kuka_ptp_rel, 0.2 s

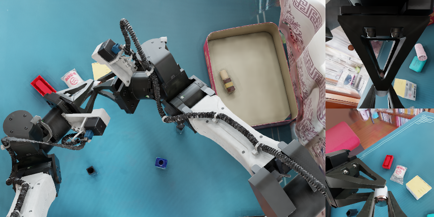R joints 37 102 66 1 -35 2, 326 135 171, 19 86 -47, 85 -39 -36, 19. L joints 10 76 17 43 51 66, 326 157 161, 73 -66 -17, -50 -35 -79, 18. Camera 60 19 1058, 23 -1 -97, -6 -100 0

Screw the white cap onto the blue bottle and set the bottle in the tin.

R: GRIP(9.5)
L: PTP_REL {A1 0.00, A2 -0.03, A3 0.02, A4 -0.08, A5 0.00, A6 0.01}
L: GRIP(7.6)
